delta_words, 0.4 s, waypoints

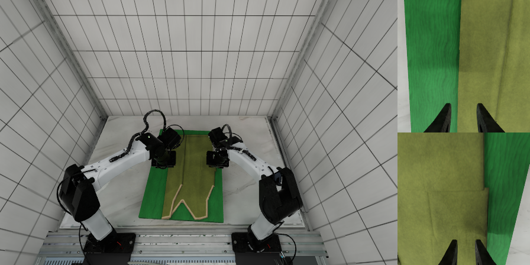R 65 771 423, -23 96 19, 97 23 -1, 22. L -148 731 407, 4 96 26, 100 -4 2, 31. Camera 886, 0 78 63, 100 0 0

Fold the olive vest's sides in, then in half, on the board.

R right 6 up 23 away 6 tipaway 13 cw 3 tipright 5 open 6 L right 3 down 9 tipnear 4 cw 3 tipright 16 close 1
